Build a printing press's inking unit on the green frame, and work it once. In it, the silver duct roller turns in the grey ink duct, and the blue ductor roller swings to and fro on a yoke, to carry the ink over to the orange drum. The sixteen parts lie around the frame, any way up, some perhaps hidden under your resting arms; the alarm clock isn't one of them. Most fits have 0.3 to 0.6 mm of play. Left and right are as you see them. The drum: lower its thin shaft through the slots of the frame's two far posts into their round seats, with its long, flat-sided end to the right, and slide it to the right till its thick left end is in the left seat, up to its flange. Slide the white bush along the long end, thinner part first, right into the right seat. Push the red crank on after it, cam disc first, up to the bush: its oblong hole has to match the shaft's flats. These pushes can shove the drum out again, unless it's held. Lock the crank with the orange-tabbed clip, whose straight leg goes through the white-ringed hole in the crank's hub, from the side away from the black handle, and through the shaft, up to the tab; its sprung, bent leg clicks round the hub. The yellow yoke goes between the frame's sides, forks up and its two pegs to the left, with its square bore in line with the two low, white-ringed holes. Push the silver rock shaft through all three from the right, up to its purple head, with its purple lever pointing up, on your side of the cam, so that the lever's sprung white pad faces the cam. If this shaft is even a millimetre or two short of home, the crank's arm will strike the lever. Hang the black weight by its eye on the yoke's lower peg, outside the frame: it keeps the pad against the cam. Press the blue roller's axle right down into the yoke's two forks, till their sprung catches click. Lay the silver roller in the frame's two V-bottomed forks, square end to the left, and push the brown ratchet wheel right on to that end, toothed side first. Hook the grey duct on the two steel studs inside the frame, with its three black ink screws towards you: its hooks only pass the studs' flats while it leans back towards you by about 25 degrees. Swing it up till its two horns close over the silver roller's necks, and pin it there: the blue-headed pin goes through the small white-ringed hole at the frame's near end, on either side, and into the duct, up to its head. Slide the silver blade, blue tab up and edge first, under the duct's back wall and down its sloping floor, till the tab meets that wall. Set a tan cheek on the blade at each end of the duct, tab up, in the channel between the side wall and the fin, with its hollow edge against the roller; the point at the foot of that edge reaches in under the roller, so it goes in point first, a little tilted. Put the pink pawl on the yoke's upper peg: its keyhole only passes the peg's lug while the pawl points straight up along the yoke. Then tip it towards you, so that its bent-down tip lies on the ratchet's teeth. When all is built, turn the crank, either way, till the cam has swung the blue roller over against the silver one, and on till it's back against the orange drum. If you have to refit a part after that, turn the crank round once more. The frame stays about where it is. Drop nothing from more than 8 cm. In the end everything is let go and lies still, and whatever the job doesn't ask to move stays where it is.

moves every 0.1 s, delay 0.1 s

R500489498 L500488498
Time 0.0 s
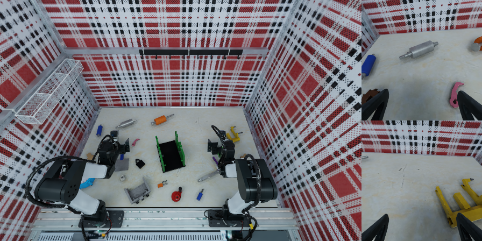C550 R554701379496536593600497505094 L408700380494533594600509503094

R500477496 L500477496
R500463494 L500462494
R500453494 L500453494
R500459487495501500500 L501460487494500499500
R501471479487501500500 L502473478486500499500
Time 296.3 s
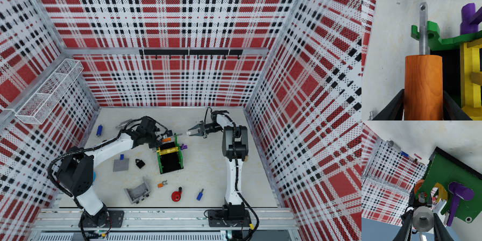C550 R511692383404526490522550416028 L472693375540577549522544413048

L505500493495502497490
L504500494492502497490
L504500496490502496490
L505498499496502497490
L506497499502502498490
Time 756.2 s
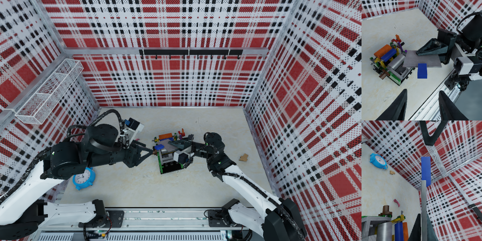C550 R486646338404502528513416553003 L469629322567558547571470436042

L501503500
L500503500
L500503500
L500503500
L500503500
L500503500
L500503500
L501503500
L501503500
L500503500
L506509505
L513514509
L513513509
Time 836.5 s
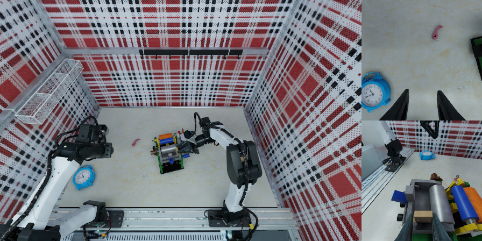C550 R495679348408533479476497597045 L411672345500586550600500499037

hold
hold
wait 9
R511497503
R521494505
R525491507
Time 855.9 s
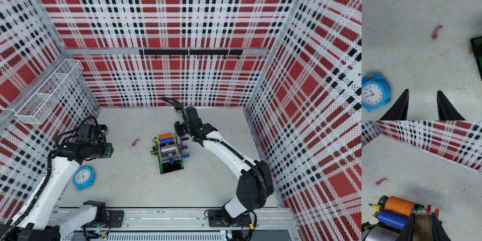C550 R494663378460562567586500551023 L411672345500586550600500499038

R456490478502486499490
R464490482502488499490
R466492481502488499490
R466494479501488499490
R459495474501486499490
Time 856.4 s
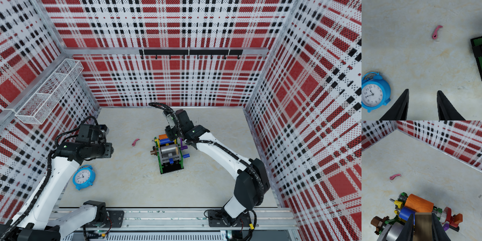C550 R481664370452564560578499562023 L411672345500586550600500499038

R466494479501488500490
R467497478501489499490
R467498477501489499490
R461500472500488498490
R468498477501489499490
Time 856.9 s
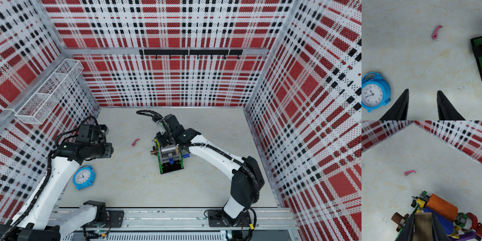C550 R468668361446567551569500573023 L411672345500586550600500499038

R471501478500490499490
R472504477500490498490
R466508472499489498490
R470505475500490498490
R472507476499491498490
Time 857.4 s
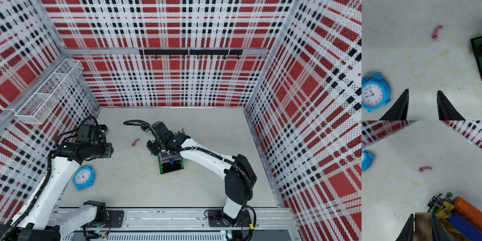C550 R457674351443571542560500580023 L411672345500586550600500499038

R474508477499492498490
R470512473499491497490
R475509477499492498490
R476512478499493498490
R477514479499494497490
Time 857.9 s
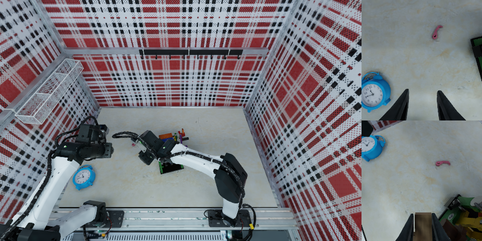C550 R450682343444576534552500585023 L411672345500586550600500499038

R479509482499495498490
R478515479499496498490
R480519480498497497490
R481518482498497498490
R481525483499498496490
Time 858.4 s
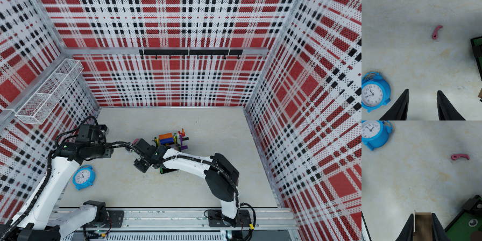C550 R444692335448581527547501588023 L411672345500586550600500499038

R482527484499499496490
R481529484500500496490
R484520489
R486519492501501499490
R488517495501502499490
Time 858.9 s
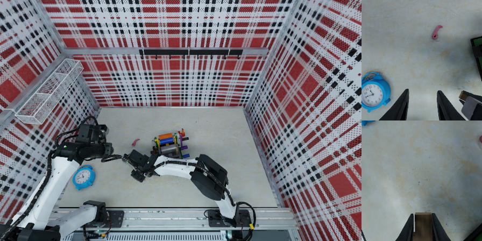C550 R441706329454586522545501589023 L411672345500586550600500499038

R489521495501502498490
R490522493
R491514494501501499490
R492509497
R493508499
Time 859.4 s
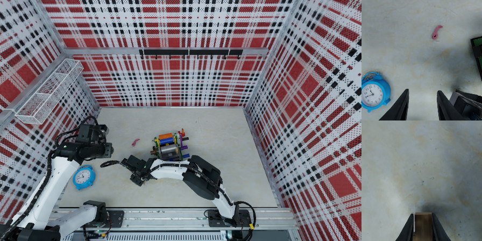C550 R439714327458588521547501588023 L411672345500586550600500499038

R494510499
R496513498
R497513498
R496509498
R496508498
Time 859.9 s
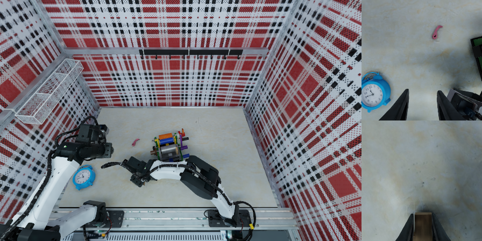C550 R439717327457588522547501588023 L411672345500586550600500499038

R496508498
R496507498
R496506498
R496504498
R497502498
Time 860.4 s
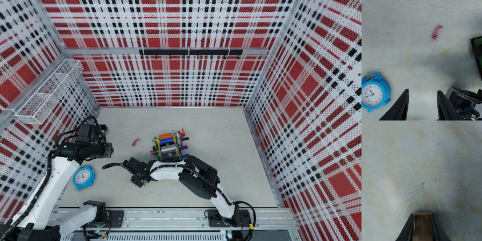C550 R439719327457587522547501588023 L411672345500586550600500499038

R497502498
R497502497
R498503497
R498502497
R498503497
R498502497
R497502497
R498502497
R498502497
R497502497
R497502497
R497502497
R498502497
R498502497
R498502498
R498502499
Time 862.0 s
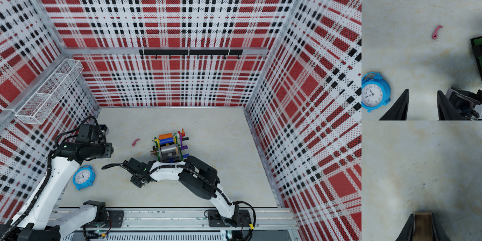C550 R438719327457587522547501588023 L411672345500586550600500499038

R498502499
R498502499
R498502499
R498502499
R498502499
R499502499
R499501500
R500500500
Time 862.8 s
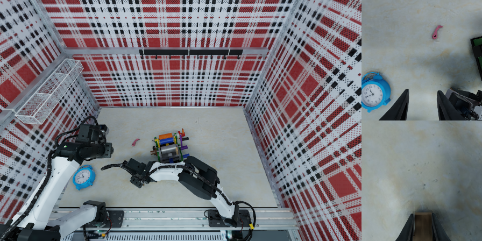C550 R438719327457587523547500588023 L411672345500586550600500499038

R500500500500500500516
R500500500500500500516
R500500500500500500514
hold
R500498500
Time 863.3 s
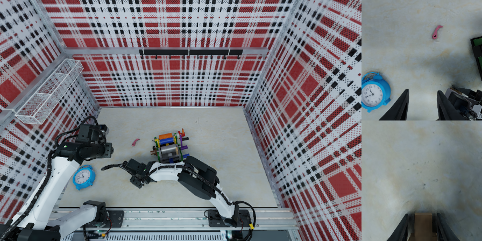C550 R438720327457587523547500588037 L411672345500586550600500499038

R500497500
R500497500
R500498500
R500498500
R500498500
R500498500
R500498500
R500498500
R500498500
R500498500
R500498500
R500498500
R500498500
hold
R500498500
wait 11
R505489497
R511479495
R513474493 L505507496495494497500
R512471493 L509515493491488494500
R514474493499500500500 L513521491487483492500
R519479492497501498500 L513525489484480491500
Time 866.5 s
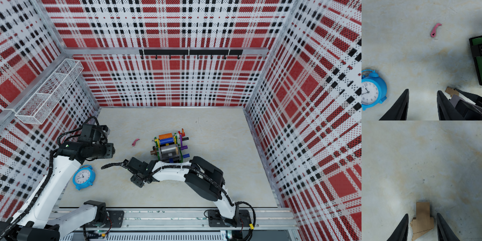C550 R441710326455586524547500588037 L414675344501589545600496505038

R528478490494502497500 L511523489485479492500
R533474489491503497500 L509520489486480493500
R535472489490504497500 L508517489488482493500
R537472488489504497500 L507517489488483494500
R540475490488505497500 L509517489488484493500
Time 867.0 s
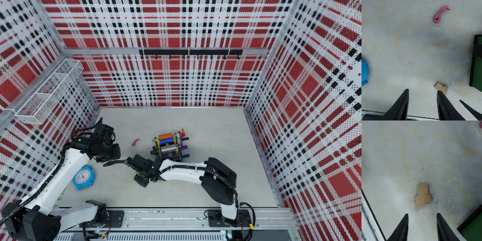C550 R450698322455587521549504587037 L418682341502595532596490527038

R544478489487505496500 L510518488487485493500
R533486491489504496500 L508515490490489495500
R533486490489505497500 L508515489489489495500
R535486488488505497500 L509517488488488495500
R542482488487507498500 L510520486486487494500
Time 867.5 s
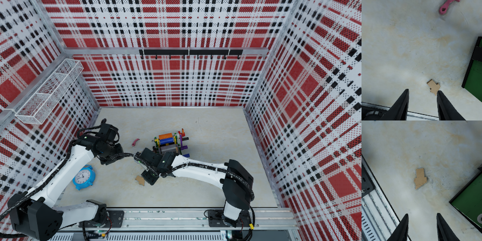C550 R462690319457589515554512583037 L421686340504597523590486541038

R533485491489505499500 L508517487488490495500
R533485490489506499500 L508517486488489495512
R535487488488506499500 L509518485488488495512
R542486486486508498500 L510521484486487494507
R533488489489506499500 L508518486488490496500
